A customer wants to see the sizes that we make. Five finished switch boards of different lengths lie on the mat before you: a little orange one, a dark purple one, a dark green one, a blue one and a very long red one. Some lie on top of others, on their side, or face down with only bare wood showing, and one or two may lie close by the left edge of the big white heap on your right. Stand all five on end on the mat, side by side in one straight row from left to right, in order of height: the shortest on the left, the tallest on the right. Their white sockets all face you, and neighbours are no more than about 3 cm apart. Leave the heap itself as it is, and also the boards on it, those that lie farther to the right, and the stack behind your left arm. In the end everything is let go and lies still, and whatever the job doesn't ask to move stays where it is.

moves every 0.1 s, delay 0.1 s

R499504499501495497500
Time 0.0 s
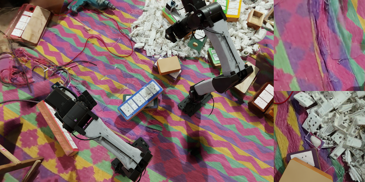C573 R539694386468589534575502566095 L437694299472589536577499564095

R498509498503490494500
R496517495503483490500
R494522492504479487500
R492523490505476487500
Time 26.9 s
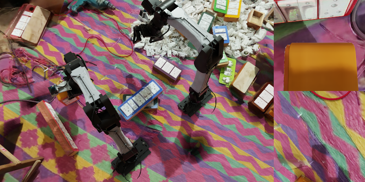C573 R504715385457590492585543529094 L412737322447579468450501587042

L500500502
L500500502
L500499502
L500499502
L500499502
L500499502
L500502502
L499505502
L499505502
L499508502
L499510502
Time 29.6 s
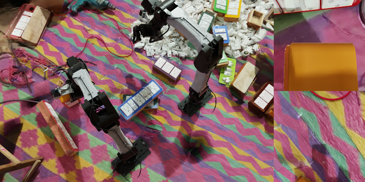C573 R503715385457590492585544529094 L412747321448579467450503587042

L499509503
L499509503
L499509503
L499509503
L500509502
L500500500500500500490
L500500500
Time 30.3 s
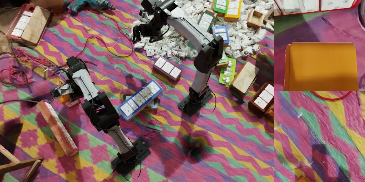C573 R503715385457590492585544529094 L412747321447578467450502587042

hold
hold
L500500501501500500540
L500500501501500500540
L500500501501500500540
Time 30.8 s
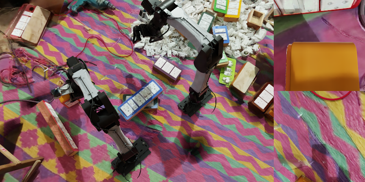C573 R503715385457590492585544529094 L412747321446578467450502587078

L500500501500500500517
L501500500500500500512
L501500500500500500506
hold
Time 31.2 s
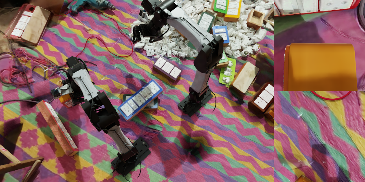C573 R503715385457590492585544529094 L411747322446578468450502587092

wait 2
L503492497498500498500
L506485493496500497500
R500501501 L506470493496502496500
R500501501502499500500 L505459493496503496500
R503504502504497499500 L502451490499507496500
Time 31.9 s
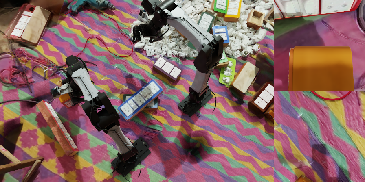C573 R503715385457590492585544529094 L411742322447578467450503587093

R506507502506495498500 L501447485500510495500
R507508503507494497500 L501451482501511495500
R513514502510491495500 L497453478503514494500
R517517503514489494500 L495460475503518494500
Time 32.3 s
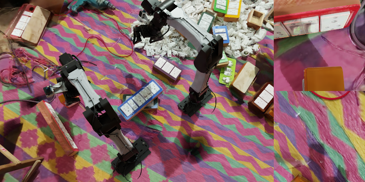C573 R504717385459591491585542533094 L409729318445578471456501590093

R519516502515489495500 L495469476503518493500
R520512503517488495500 L494478473502520494500
R521510504518487496500 L492486474503522495500
R520511504518487495500 L492491476503521495500
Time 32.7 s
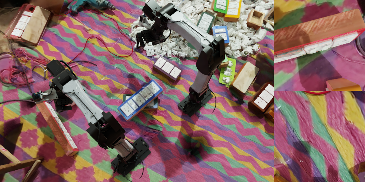C573 R510723384465594495583533545094 L405721305446581478467504594093

R521514502516487494500 L491490476504520497500
R521514502516488494500 L490490477505520499500
R522514501515488494500 L492493475505519499500
R522514501515488494500 L492493473505519500500
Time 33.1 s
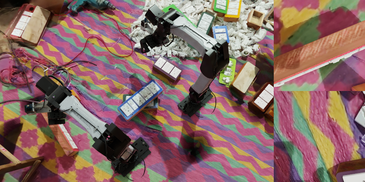C573 R516729382471596499579524556094 L402720291448584483478505597093

R522514501515488494500 L491493474505519502500
R522515501515488494500 L492494476505519502500
R522515500515488494500 L491495476505519503500
R521515501515488494500 L490495477506519504500
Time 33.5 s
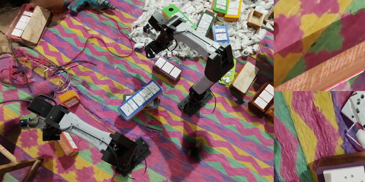C573 R522735380476597504574515566094 L400720277448585488486505599093

R520514502515489494500 L491495479505519505500
R515509503513491496500 L492493491505517506500
R513507504512492496500 L492491497505517506500
R511506504511492497500 L492491499506515507500
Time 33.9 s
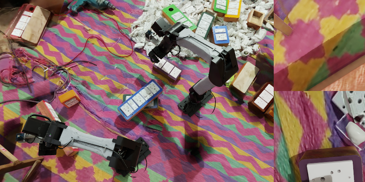C573 R526739379479597509568508573094 L399722266448585493494505600093

R512507502510493496500 L493492497506513507500
R511506501509494497500 L494492498505512507500
R510504502509495497500 L493490502505512507500
R509504502508495498500 L493489504505511507500
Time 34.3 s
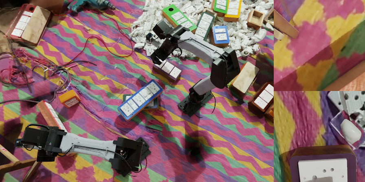C573 R528741378481598511565503576094 L399723261448585496499505600093

R508503502508496498500 L493490504505510507500
R508504502507496497500 L494490504505510507500
R508503502507496497500 L494490504505510507500
R508503502507496498500 L494489505505509507500
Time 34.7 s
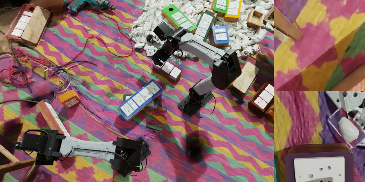C573 R530742378482598513563501578094 L398724258448585497502504600093

R507503502507497498500 L494488508505509507500
R506501502506498499500 L495488511505508507500
R505500503506499499500 L495488512505507507500
R505500502505499499500 L495488512505507507500
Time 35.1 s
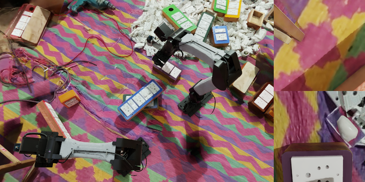C573 R530742378482597514562500579094 L398724257448585499504504600093

R505500502505499499500 L495488511504506507500
R505500502505499499500 L495488511504506507500
R504500502505499499500 L495489510504505506500
R502500502503499499500 L496493508503504504500
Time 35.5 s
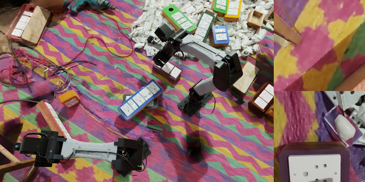C573 R531742378483597517561497579094 L397721259444583503507501600093

L498498505502503502500
L499500503
hold
hold
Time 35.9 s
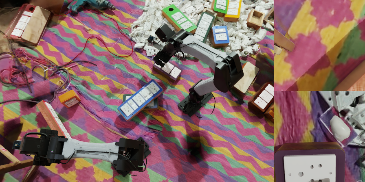C573 R531742378483597518561495579094 L397721260443582505509500600093

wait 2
R497514498496499497500
R494527497493499494500
R495537497491499492500
R498539498491500492500
R500525500494501495500
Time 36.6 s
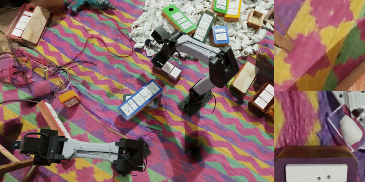C573 R530751377490599511558497581094 L397721260443582505509500600093

R500520501495502496500
R500518501495502496500
R501520500495502495500
R501515499496502496500
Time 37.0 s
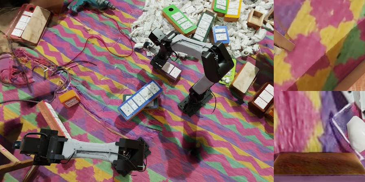C573 R530757378493600506558499581094 L397721260443582505509500600093

R502512499496502497500
R502511499496502497500
R503513498495502496500
R503514498495502496500
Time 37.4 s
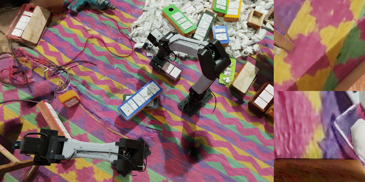C573 R530759378495600505558499581094 L397721260443582505509500600093

R503513498496502496500
R503512498496501496500
R503509498496502497500
R503507498497502497500
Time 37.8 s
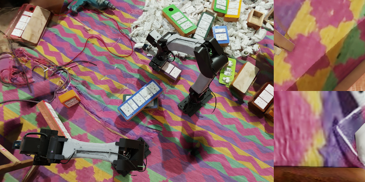C573 R530762378497600503558499581094 L397721260443582505509500600093

R502505498497502498500
R502504498498502498500
R502504498498502498500
R503504498497502498500
R502503498498502498500
R502501499
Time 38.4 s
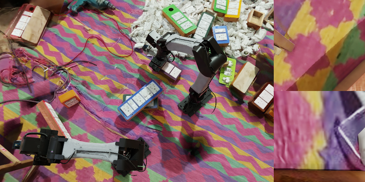C573 R530763377498600501558500581094 L397721260443582505509500600093

hold
hold
hold
hold
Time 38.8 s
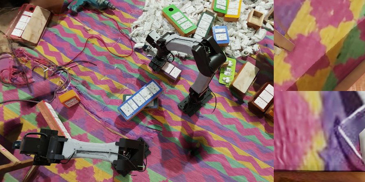C573 R530764377499600501560500580094 L397721260443582505509500600093

hold
hold
hold
hold
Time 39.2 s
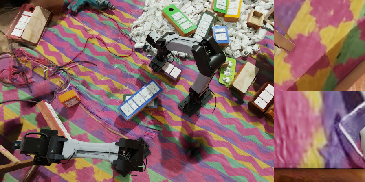C573 R531763377499600501560500580094 L397721260443582505509500600093

hold
hold
R500500500500499500460
R500500500500499500460
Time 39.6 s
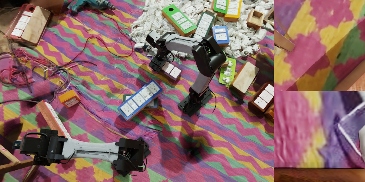C573 R530763377499600501560500580083 L397721260443582505509500600093

R500500500500499500460
R500500500500499500460
R500500500500499500460
R503492497498500499490
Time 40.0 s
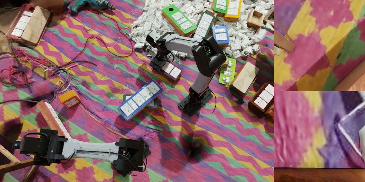C573 R530763377499600501560500580083 L397721260443582505509500600093

R507484494497500497490
R505470495500500499490
R502458497504500501490
R495449504512499506490
R487444510519499510490
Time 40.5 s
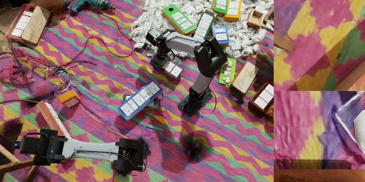C573 R531755378499600502559498580083 L397721260443582505509500600093

R477447515523498513490
R470452519524499514490
R463455525525500515490
R455454530527500518490
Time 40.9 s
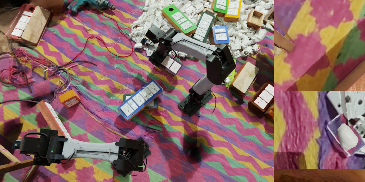C573 R525744380491598519556489582083 L397721260443582505509500600093

R447450533530501521490
R442446534531502524490
R441445531530503525490
R442444529528504526490
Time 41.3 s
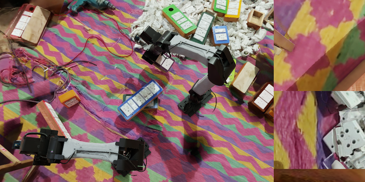C573 R511737385479589539556478580083 L397721260443582505509500600093

R448447526525505525490
R448448521523506525490
R445448516523507526490
R445450513521507526490
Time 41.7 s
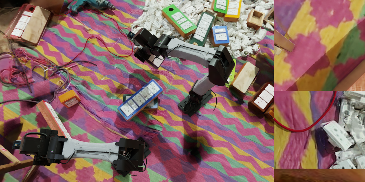C573 R501732386471581551559473576083 L397721260443582505509500600093

R443450508521507528490
R444449505521509529490
R447448504521509529490
R447449499520509530490
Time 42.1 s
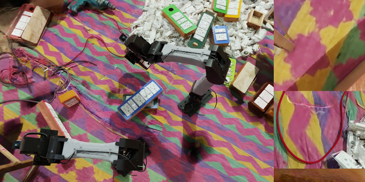C573 R488728383463570561563471572083 L397721260443582505509500600093

R448448497520509532490
R449447494519510533490
R450447489518510534490
R452449486517510534490
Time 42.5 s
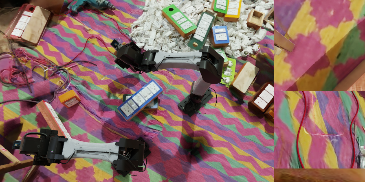C573 R476726378456557570568470567083 L397721260443582505509500600093

R454448484516510534490
R455449482515510534490
R457450480513509534490
R459451478512509534490
